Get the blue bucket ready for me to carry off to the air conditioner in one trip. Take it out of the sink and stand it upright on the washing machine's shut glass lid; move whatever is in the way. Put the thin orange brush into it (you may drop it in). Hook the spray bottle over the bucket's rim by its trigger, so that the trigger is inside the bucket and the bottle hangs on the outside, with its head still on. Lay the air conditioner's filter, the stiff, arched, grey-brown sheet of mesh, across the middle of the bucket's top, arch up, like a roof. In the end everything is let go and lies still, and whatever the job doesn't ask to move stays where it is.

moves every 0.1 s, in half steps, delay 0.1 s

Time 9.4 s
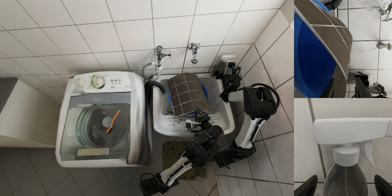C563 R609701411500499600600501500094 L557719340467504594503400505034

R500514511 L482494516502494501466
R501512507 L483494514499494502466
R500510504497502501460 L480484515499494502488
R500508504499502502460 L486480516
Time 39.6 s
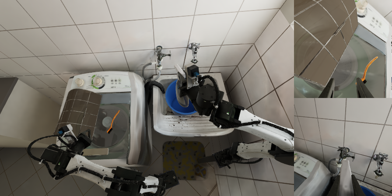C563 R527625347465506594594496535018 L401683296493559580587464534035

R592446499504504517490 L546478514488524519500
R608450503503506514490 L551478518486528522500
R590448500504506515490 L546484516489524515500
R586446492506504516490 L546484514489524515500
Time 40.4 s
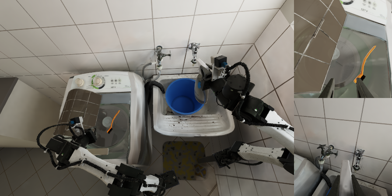C563 R551624351471511595596497529018 L409683300500567575597482516035

R583452480511504516490 L544496510488526512500
R604454482511508514490 L547498516485530513500
R583450480511506514490 L542498514490524509500
R577450473514506513490 L540502513488524508500
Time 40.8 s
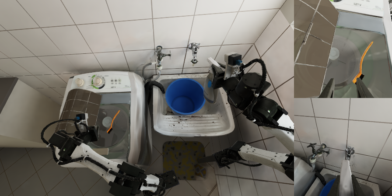C563 R564624351475512596597498525018 L412683303502570572599491505035

R577456468514506513490 L541510511486526507500
R595462467515510511490 L544512515484530511500
R575456467515508511490 L538512512487524505500
R570452461518506510490 L538520512485526504500
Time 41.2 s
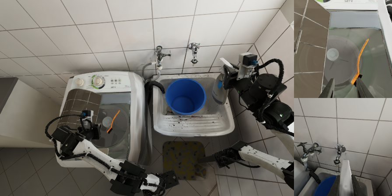C563 R576625350480512597598499520018 L415683305505573568600498494035

R570456459520506509490 L537522514485526504500
R589464456519512506490 L542526518484530506500
R569460458519510506490 L540522513488526503500
R559458456520508504490 L538524512487526505500
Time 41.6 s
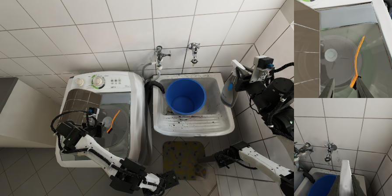C563 R588627346487512598599501513018 L419686308509576564598503482035

R562464457521508503490 L539526515485528504500
R578472457519514502490 L542532518482530505500
R557466459520510500490 L539528515486524503500
R538458458522504501490 L531518505489516500500
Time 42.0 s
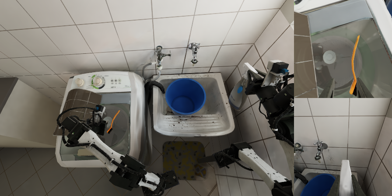C563 R600629342495511599600502505018 L422690311512580559595508470035

R530458461522502499490 L522510494491508496500
R537460461522506499490 L520508494492504494500
R530456461522506499490 L520508494492504492500
R518454464521502496490 L519508495492504492500
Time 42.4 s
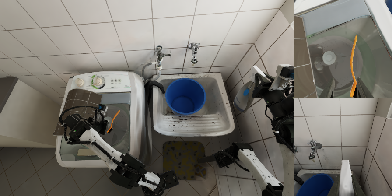C563 R605630339498510599600503501018 L422690310512581558594509468035

R514452467521502496490 L519506497494504493500
R513454471521502496490 L513504499495502496500
R512456473519502495490 L509500500
R512456473519502495490
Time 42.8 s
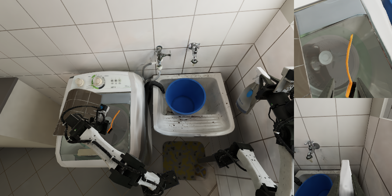C563 R608631338500510600600504500018 L425691310516582555594505466035

R510454472520502494490
R506454472520502494490
R500454474520500494490
R497452477520500494490
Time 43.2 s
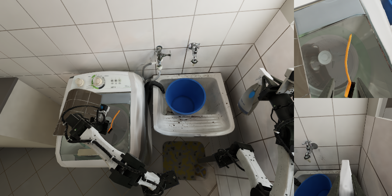C563 R610631337501509600600505499018 L425691310516582555594505466035

R498454480520500494490
R498452480520502494490
R498452480520502494490
R499452482520502494490
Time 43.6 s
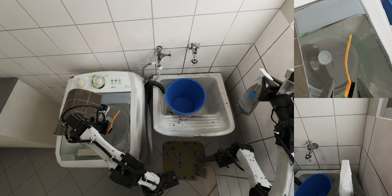C563 R610630335500508600600505500018 L425691310516582555594505466035

R500458489516502494490
R502466495513502495490
R503476499509502495490
R503482499505502498490
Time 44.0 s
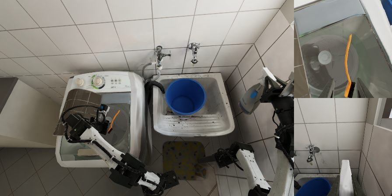C563 R609626333500501600600502500018 L425691310516582555594505466035

R503488499
R503492499
R503494499
R502496501
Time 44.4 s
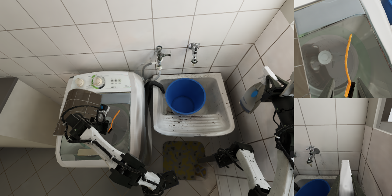C563 R609625333500500600600502500018 L425691310516582555594505466035

hold
hold
hold
hold
hold
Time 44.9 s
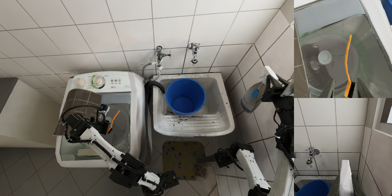C563 R610624333500500600600502500018 L425691310516582555594505466035

hold
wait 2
L504528511500500500495
L510556522500500500495
L511560520
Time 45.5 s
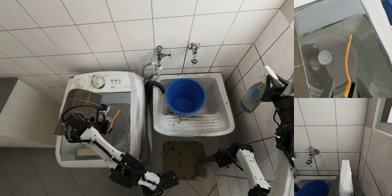C563 R610624333500500600600502500018 L425694311516582555594504466031

L509552524
L498538525506500507500
L497536523505500504500
L501532518
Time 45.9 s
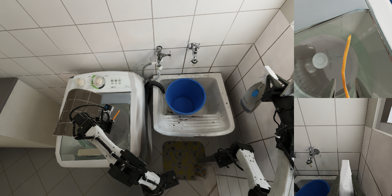C563 R610624333500500600600502500018 L428701314518582554594503465031

L498522514
L500522509
L500520504
L502520501
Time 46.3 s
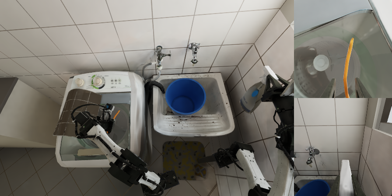C563 R610624333500500600600502500018 L427702316516582555594505466031

L502520501500500500469
L504520500498500499469
L504518500498500499488
L504516500
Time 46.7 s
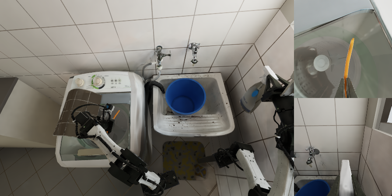C563 R610624333500500600600502500018 L427702316516582556594505466004

L504516500
L504516500
L504516500
L504516500
L504516500
L505516498
L503506497
L505496498
L505468493
L506440492
L536420507
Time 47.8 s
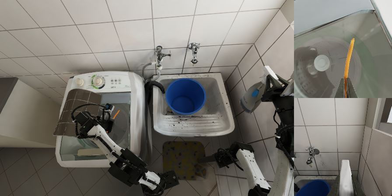C563 R610624333500500600600502500018 L426700316515582556594506466004

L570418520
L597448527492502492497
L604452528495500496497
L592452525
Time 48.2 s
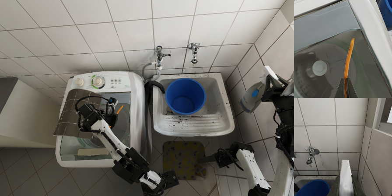C563 R610624333500500600600502500018 L438695323519583553593503462000

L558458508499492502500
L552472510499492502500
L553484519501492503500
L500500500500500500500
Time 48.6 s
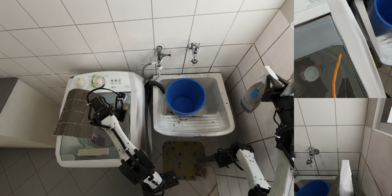C563 R610624333500500600600502500018 L448694326520584550593500464000

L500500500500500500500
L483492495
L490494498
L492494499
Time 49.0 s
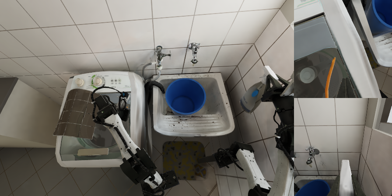C563 R610624333501500600600502499018 L450694326520585549593500463000

L492494499
L467498486495502507514
L440502472490504513514
L425510463485506515522
L426520455482506516512
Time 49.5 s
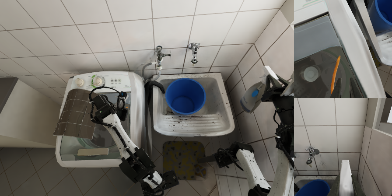C563 R610624333501500600600502499018 L443694326516586549593504463018

L445524456482508512507
L469530467485508509500
L484528478489508504500
L492530483492506503500
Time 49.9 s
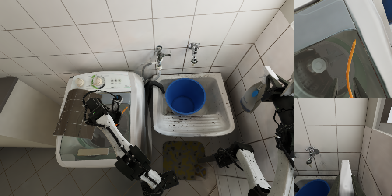C563 R610624333501500600600502499018 L437697322512589544591507460025

L494532484491504500500
L494536484492502499500
L491530492
L492532494
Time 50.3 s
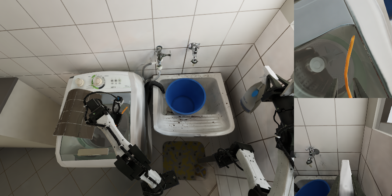C563 R610624333501500600600502499018 L438700321514590541591505459025

L491526496
L491526496
L491524496
L491522496
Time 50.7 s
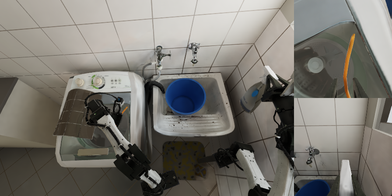C563 R610624333501500600600502499018 L438703321514590541591505459025

L491516496
L491512496
L492512494
L492514494
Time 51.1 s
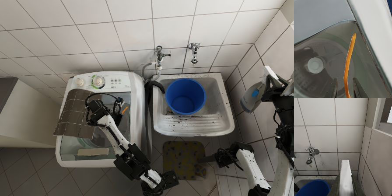C563 R610624333501500600600502499018 L437703321514590541591505459025

L493512495
L493510495
L495504496
L495504496
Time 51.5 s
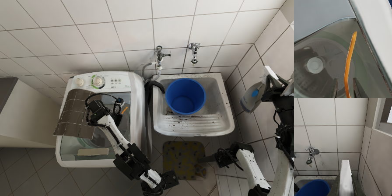C563 R610624333501500600600502499018 L437704321514590540591505458025

L495504496
L495504496
L499504497
hold
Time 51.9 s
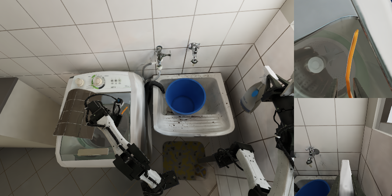C563 R610624333501500600600502499018 L436704320513590541591505458025

hold
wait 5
L502504501500500500475
L500504500500500500475
L500502500500500500491
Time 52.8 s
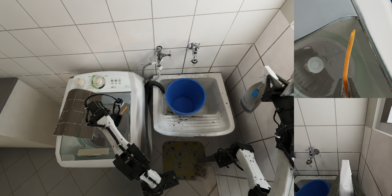C563 R610624333501500600600502499018 L436704320514590541591505458005

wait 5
L500496500
L500490500
L500480500
L500470500
L500456500
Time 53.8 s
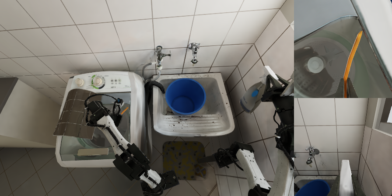C563 R610624333501500600600502499018 L436704320513591540591505458005

L502442501
L506444501
L510454498
L512468497
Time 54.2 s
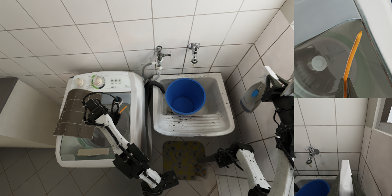C563 R610624333501500600600502499018 L435701321512591540591507459005

L512470497
L512470499
L511470500
L508472501
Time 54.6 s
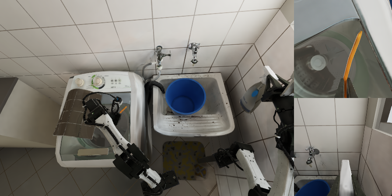C563 R610624333501500600600502499018 L435700320512591539591506459005

L508476501
L507482503
L507486503
L505486504
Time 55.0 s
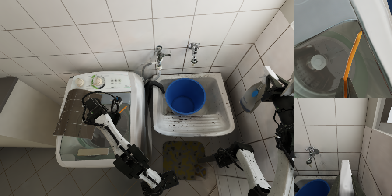C563 R610624333501500600600502499018 L435699320513591539591505458005

L505488504
L503490503
L504492502
L502492501
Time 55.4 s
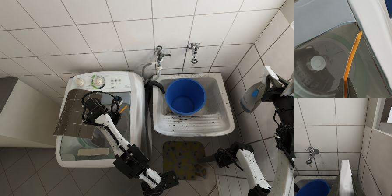C563 R610624333501500600600502499018 L436698320514591540591505458005

L500492500
L500492500
L500492500
L500494500
L500494500
hold
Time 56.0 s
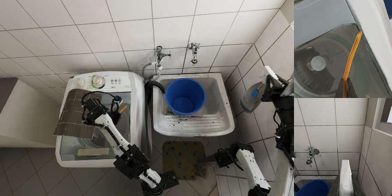C563 R610624333501500600600502499018 L436697320513590541591506458005

hold
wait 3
L525496513501498498496
L552488525503498499496
L573482534505496498496
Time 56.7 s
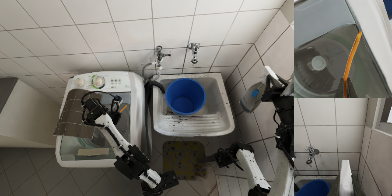C563 R610624333501500600600502499018 L438696321513590541591505459005

L589480541506498496496
L583484545508494497496
L574490545506492496496
L574500545506490496496
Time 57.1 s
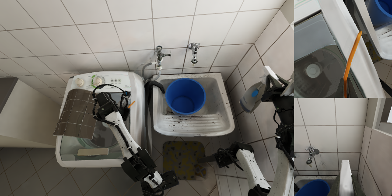C563 R610624333501500600600502499018 L453692326516589544590505458005

L572502549508490497496
L572504549508490497496
L569504552509490500496
L566508553511488500496
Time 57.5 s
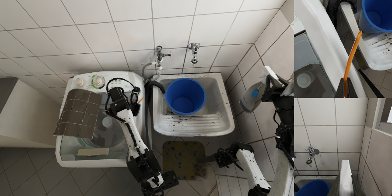C563 R610624333501500600600502499018 L467691333519587546591502458005

L566512553511488500496
L564518554513488501496
L559520559514488502496
L559522559514488502496
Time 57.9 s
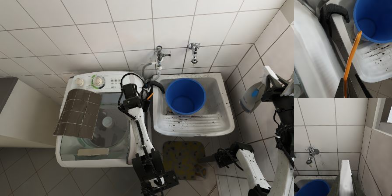C563 R610624333501500600600502499018 L481694338522585548591500459005

L558524562516488503496
L559526565519488502496
L557532564519488502496
L556536566519488502496
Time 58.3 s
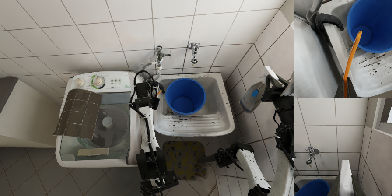C563 R610624333501500600600502499018 L493698344523582552591500460005

L555540568520488500496
L555548570520488500496
L555560570518488499496
L556570572515488500496
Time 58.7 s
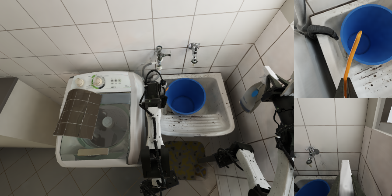C563 R610624333501500600600502499018 L504700350525577559592501460005

L556578572513490499496
L557582571515490500496
L557580569515488500496
L557576569518488499496
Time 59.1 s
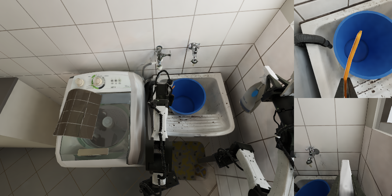C563 R610624333501500600600502499018 L515709357526574562592500461005

L557576569518488499496
L556576566519488497496
L552574562518488499496
L535562550515490500496
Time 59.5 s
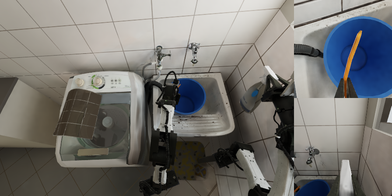C563 R610624333501500600600502499018 L526716364528569566592500461005

L529556543515490500496
L524550541514490502496
L524552539513490501496
L524558535510490502496
